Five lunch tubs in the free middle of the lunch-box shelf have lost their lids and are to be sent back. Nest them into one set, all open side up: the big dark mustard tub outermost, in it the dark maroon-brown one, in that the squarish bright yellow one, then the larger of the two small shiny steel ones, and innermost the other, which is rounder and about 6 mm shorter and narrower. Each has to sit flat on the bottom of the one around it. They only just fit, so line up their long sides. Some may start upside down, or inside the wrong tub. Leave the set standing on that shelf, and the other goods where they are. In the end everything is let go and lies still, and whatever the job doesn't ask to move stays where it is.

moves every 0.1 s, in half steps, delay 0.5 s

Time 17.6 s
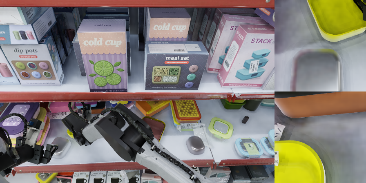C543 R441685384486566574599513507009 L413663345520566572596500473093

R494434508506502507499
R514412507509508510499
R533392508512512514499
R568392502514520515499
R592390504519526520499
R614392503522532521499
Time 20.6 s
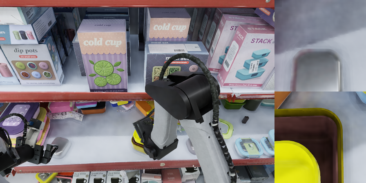C543 R522670362520568570592511462002 L413663345520566572596500473093

R501504498
R501504498
R501504498
hold
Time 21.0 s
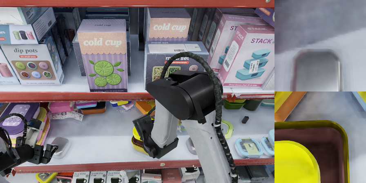C543 R522667363520566573592514462002 L413663345520566572596500473093

R501504498
R500504498
R500504498
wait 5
R507510502498504500499
R512516507499508502499
R511520510500508502499
R511522512501510504499
R507528511501508504499
R503530512503506505499
R498542511505504505499
R500554508505502503499
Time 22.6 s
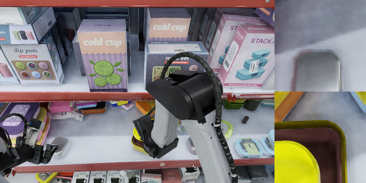C543 R522668364521566572591513461002 L413663345520566572596500473093

R499550506
R499538504503502503499
R498516509505502503499
R497506511505502505499
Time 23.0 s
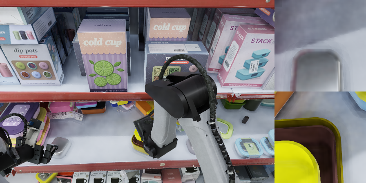C543 R523672364523567571590513459002 L413663345520566572596500473093

R498506507
R501506504
R501506504
R501506504
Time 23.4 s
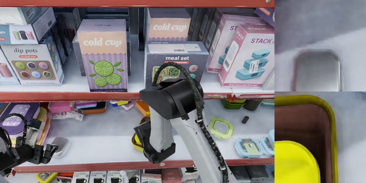C543 R524680363523567570590511459002 L413663345520566572596500473093

R499506502
hold
hold
hold
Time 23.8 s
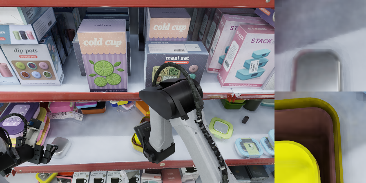C543 R524680364523567571590513459002 L413663345520566572596500473093

hold
hold
R500502498498500499514 L487516524507492504500
R501502498498500499510 L476532547516482508500
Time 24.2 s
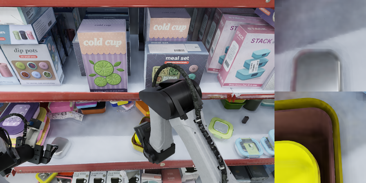C543 R524680364523566571590514458002 L413663345520566572596500473093

R503490487496502499507 L483574549512478505500
R506480474494502499500 L495600547505478503500
R491458463492502516500 L495594540502484501500
R475438457487502532500 L496582534500490502500
R443424460488502561511 L490554525500494502500
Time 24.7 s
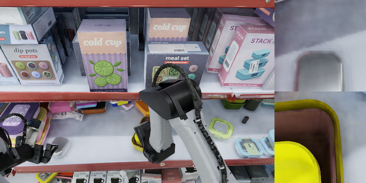C543 R523680365523566572589515458008 L412664346519565573597501475093

R420424466489504583511 L491540515
R411434466490504595514 L497524503499496502468
R409444465489504599508 L501520498498496500468
R408446467490502601512 L503516495496498501483
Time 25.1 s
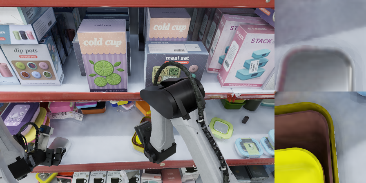C543 R524677363522567571588518455012 L414680351516566573598499480093

R403438474492502603509 L501514494496498501488
R400426479497502606512 L503492495495498497488
R401418483499502607507 L505470495495496495488
R406420480500502603506 L523450486487492479490
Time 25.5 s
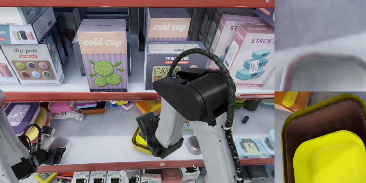C543 R515664361499571571572550452027 L413685354514565574598500481077

R408422477501500598500 L540432480483488465490
R427454471498498575500 L563430480476482442490
R448482465494496551500 L583438478467478426490
R469488475495494530500 L595448491464476412490
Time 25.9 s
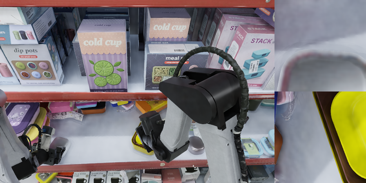C543 R504658357470566569539575446042 L413685354514566574598499482074

R481486482498494517500 L597452503463474406490
R486486487500492510500 L595456518464472404490
R490492486501492504500 L589452534467470405490
R492496485500492502500 L589444542471470406490
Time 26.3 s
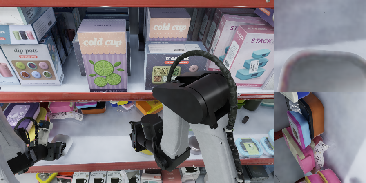C543 R494651355449548571502583445046 L418674352520568571598484489074

R494498485500492500500 L588438547475470407490
R495498487500494500500 L592430541478470409490
R494498491 L594426539480470408490
R495496495 L600424531478472409490
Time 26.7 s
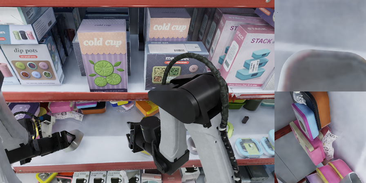C543 R491649355445544571494583444046 L432667354539567563584446505074

R498496499 L604426520473474406490
L601430518470474411490
L594430524469472415490
L575450521472478437490
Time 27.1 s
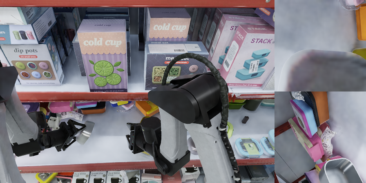C543 R491650353444544570494582443046 L445660359555555562552419526074

L555474515477484456490
L524486513488488474490
L505494511495490487490
L495490514501492494490
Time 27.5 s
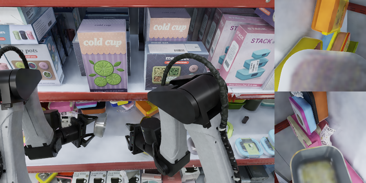C543 R491649352443544569495582443046 L462653361567540562512411544074

L495488514505494497490
L495490512506496499490
L497490511508496500490
L498494509506498501490
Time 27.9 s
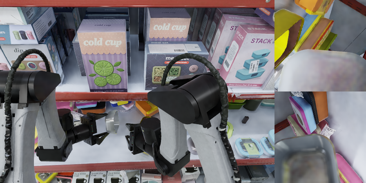C543 R491649352443544569495582444046 L472650362572533561490418556074

L498496507
L499498504
hold
hold
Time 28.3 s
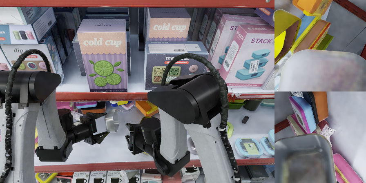C543 R491649352443544569495582444046 L471649362571532562487418556074

hold
hold
R487502514507496502500
R476508528514492505500
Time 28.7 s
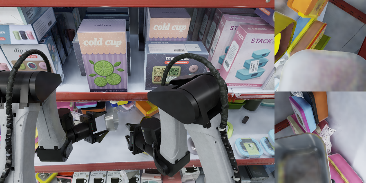C543 R491649352443544569495582444046 L471648363571531564487417554074

R463526544516490506500
R462548548514490505500
R461550541511490503500
R463542534509492504500
R461528524507492504500
R461520516507492502500
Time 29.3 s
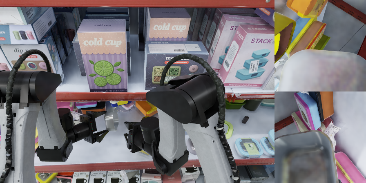C543 R488649355441540570494585447046 L471648363571531564487417554074

R469518508502494501500
R475520500502494500500
R489524497498496499460
R497526497498498499460
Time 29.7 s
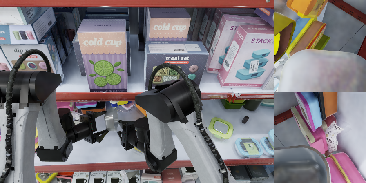C543 R481655361436534569494588452046 L471648363571531564487417554074

R500522498498498499474
R499508502502500501495 L499510496494498499490
R499508502 L497510497491498498490
R499506504 L497510497491496496490
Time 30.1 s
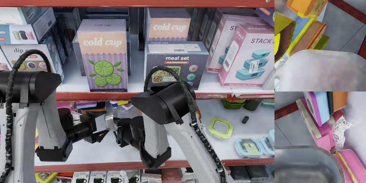C543 R476654363434530569494589455037 L471648364571530564487417554074

R499504504 L499510496491496496490
R501502504 L499508496491498496490
R501500504 L499504496493498496490
R501498504 L499502496493498496490
